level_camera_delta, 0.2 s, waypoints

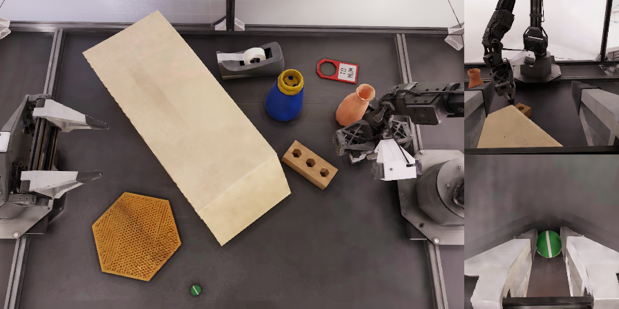R 288 756 238, 3 98 -21, -99 0 -13, 18. L -180 456 151, 100 -5 -2, -2 1 -100, 61. Camera 773, 1 95 30, 100 -1 0

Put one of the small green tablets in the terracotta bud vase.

R500454505500507500486
